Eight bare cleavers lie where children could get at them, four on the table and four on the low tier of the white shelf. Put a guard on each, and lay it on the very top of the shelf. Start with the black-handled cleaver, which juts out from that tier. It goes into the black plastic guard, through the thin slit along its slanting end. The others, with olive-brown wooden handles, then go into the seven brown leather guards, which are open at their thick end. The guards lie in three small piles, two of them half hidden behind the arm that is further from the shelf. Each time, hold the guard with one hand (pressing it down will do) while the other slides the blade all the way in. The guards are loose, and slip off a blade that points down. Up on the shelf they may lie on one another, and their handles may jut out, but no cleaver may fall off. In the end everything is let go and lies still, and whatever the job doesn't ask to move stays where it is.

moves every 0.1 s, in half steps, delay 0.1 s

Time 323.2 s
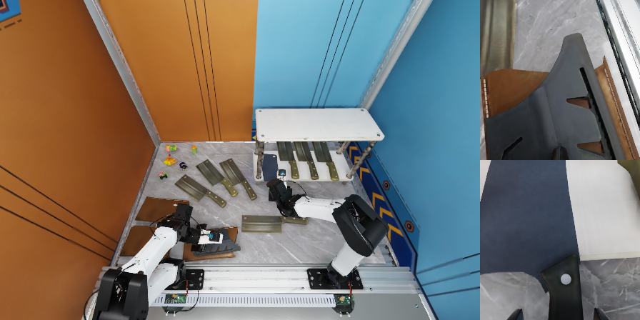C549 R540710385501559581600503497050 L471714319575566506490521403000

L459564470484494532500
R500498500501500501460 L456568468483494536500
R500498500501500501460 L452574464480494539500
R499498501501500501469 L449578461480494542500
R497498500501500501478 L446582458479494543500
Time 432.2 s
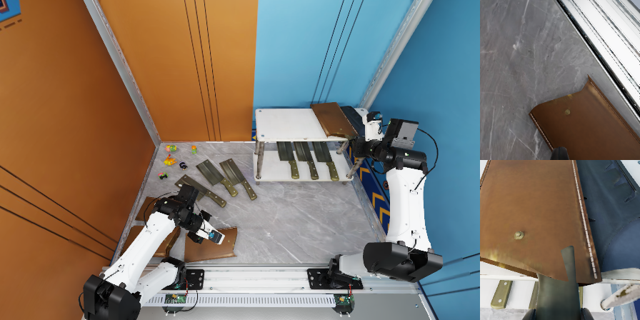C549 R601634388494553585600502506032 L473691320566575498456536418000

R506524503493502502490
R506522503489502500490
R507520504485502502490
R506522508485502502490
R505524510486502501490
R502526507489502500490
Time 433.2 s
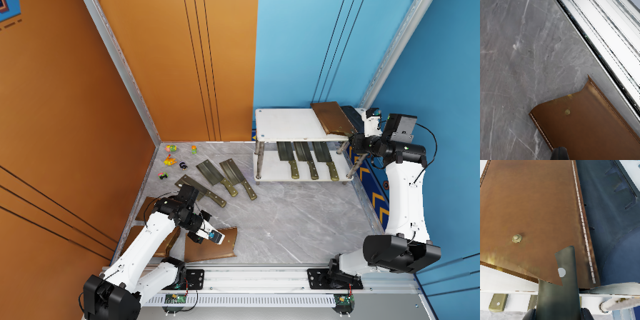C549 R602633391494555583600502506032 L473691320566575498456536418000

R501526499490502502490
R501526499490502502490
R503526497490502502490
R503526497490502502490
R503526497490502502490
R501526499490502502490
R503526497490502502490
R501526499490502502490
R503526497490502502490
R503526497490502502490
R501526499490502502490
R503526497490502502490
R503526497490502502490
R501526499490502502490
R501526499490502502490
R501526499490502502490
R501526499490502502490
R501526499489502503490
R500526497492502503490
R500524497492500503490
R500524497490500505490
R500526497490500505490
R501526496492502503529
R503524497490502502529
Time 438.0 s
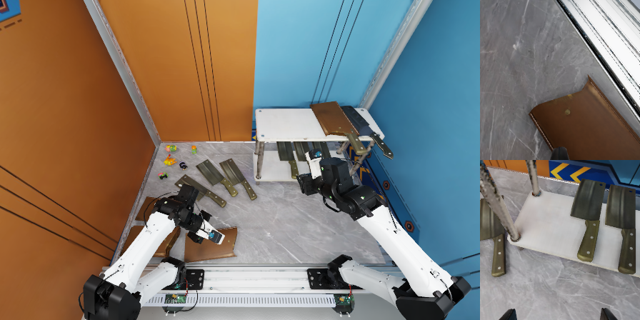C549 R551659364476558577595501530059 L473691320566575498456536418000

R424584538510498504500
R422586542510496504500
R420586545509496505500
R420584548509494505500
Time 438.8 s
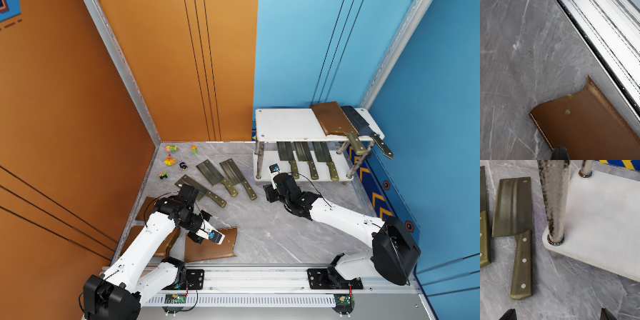C549 R523692377468558575592500539059 L473691320566575498456536418000

R417582554503488506500
R417566551504486507500
R418546553506486508500
R432524544509488508500
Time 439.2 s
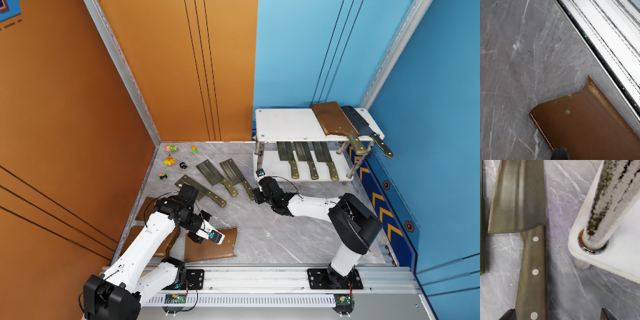C549 R512710385465561571590502543059 L473691320566575498456536418000

R445516533507488507500
R468506517506492503500
R483500506503494500500
R492494500501494499500
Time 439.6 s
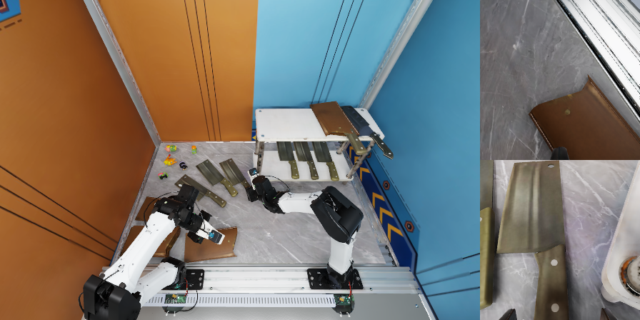C549 R506712389461558572589504545059 L473691320566575498456536418000

R494496500
hold
hold
hold
hold
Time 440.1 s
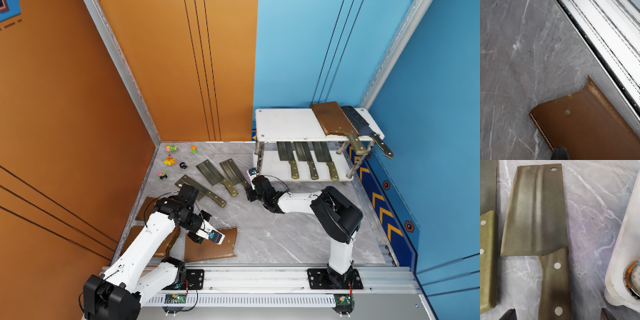C549 R505712389460557572589504546059 L473691320566575498456536418000

hold
hold
R503502500
R504504498
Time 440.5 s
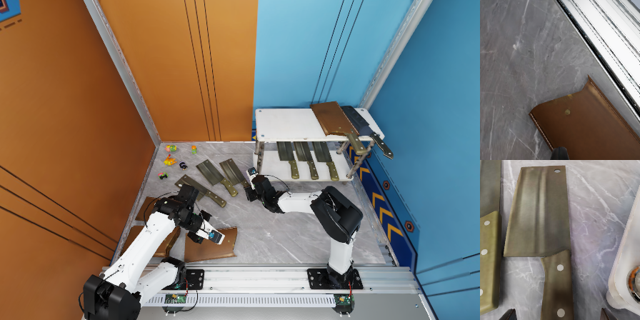C549 R505711389459557572588503548059 L473691320566575498456536418000

R504504498
R504504498
R504504498
R504504498
R504504498
R504504498
R503504497
R503504497
hold
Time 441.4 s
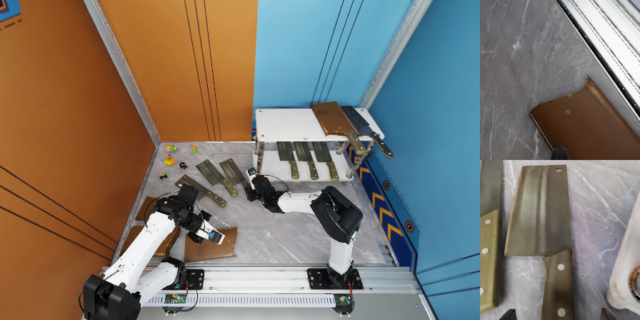C549 R505712389459557571588503548059 L473691320566575498456536418000

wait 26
R493518510503500500500 L508518518507502496500
R487534520 L515536533514504494500
R483550525506500500500 L520574535513508495500
R481554526506498500500 L521602528508510494500
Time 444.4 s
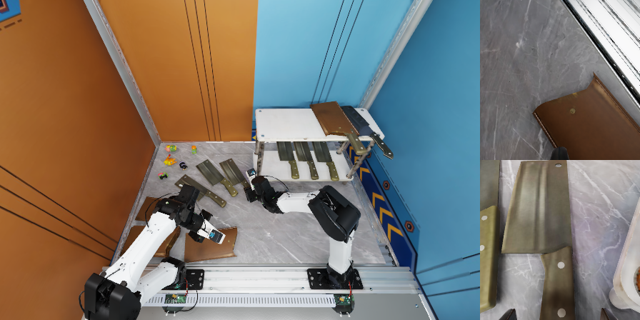C549 R504717389460559570588502548059 L474696322566575500455539420000

R480532528510498504500 L516610518504510496500
R480512528512498505500 L515602514504508496500
R481502521510498504500 L513578509504506496500
R486502517507498501500 L510562504503506497500
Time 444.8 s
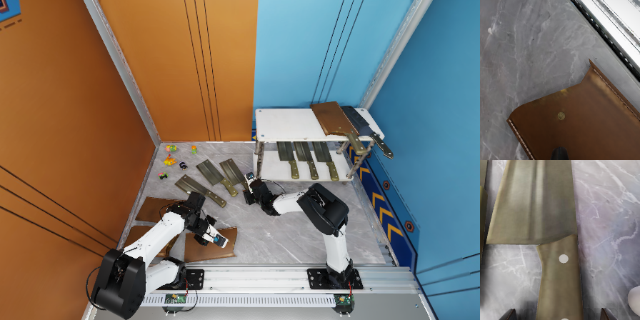C549 R503723391459557571588502548059 L475713323565576495452536420000

R491500513 L507542501503504497500
R492502512 L506532500
R492502512 L503526494500502497500
R492502512 L498526490496502499500
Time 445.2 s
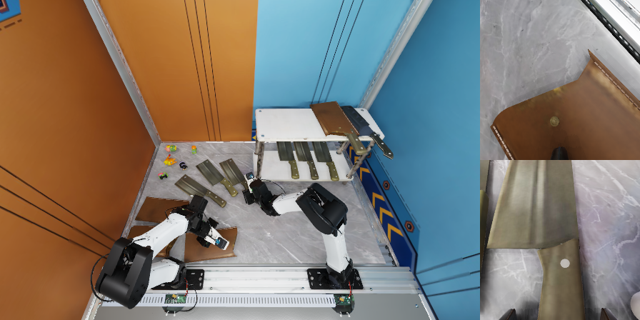C549 R503723391459557572588502548059 L476718324566575496451538421000

R492502512 L491530483493500504500
R492502512 L481536479492500512500
R492502512 L474540475492500517500
R495502509 L465546473490498523500
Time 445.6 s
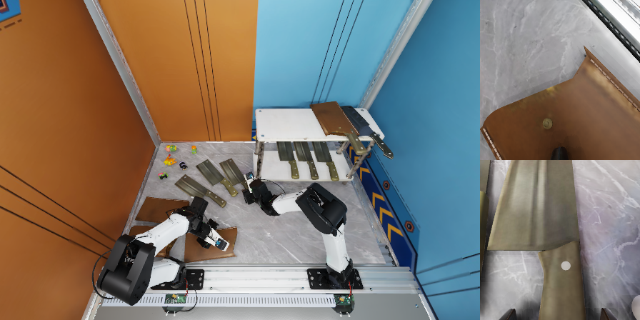C549 R502722392459556572587502548059 L476720323565575495451537421000

R499502504 L465546473490498523500
L468544473488498522500
L468544473488498522500
L468544473488498522500
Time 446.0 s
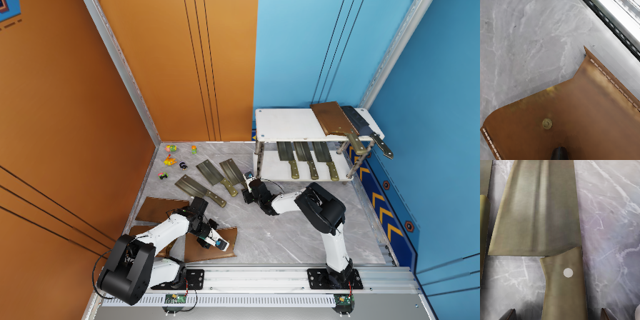C549 R501722392459555572587501549059 L476720323565575495451537421000

L468542473489498520500
L468542473489500520500
L468542473489500520500
L468544473488498522500
R501502499499500501460 L465546470490498523500
R501502499499500501460 L462548470488498524500
R501502499499500499460 L461550469487498526500
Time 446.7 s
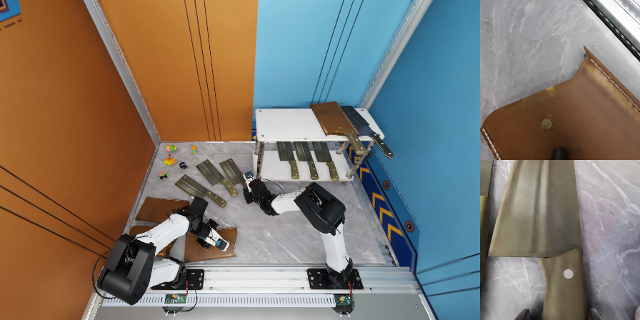C549 R502722393459555573588500548032 L476720323565575495451537421000

R497502494499498501469 L458552466487498529500
R496502496499498501469 L455554466487498529500
R496502496499498501469 L453556465486498530500
R485442508515500516490 L453556465486498530500
R474384519532500530490 L453556465486498530500
R458338502541488538490 L453554465488498530500
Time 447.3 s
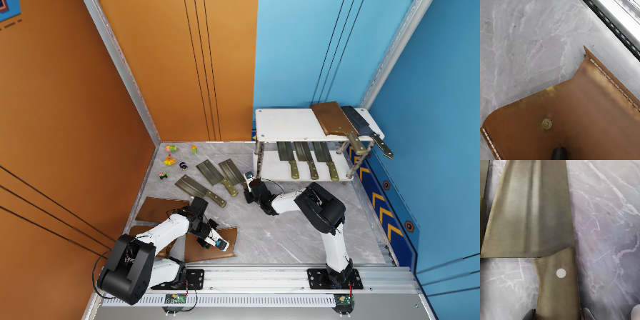C549 R502722393459555573588500548032 L476720323565575495451537421000

R443292482548476545490 L453554465488498530500
R467296462545460542490 L453556465487498532500
R488306445542448539490 L453556465486498530500
R514346432534438531490 L453556465486498530500
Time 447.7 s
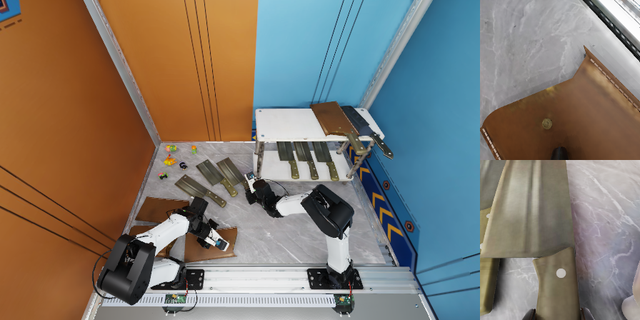C549 R502712386448548570581502559032 L476720323565575495451537421000

R533388427526436522490 L453556465486498530500
R549408439523446519490 L453554465487498532500
R552412444523452519490 L453554465488498530500
R546416436522446518490 L453554465488498530500
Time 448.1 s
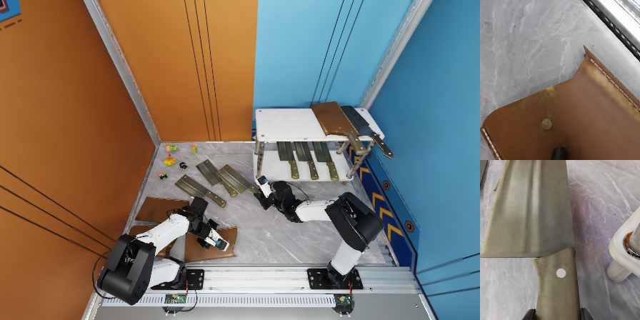C549 R516711377435550557567503574032 L476720323565575495451537421000

R541422426520438516490 L453556465486498530500
R536434414519430515490 L453556465486498530500
R535448401516424512490 L453556465486498530500
R532460396512424511490 L453554465487498532500
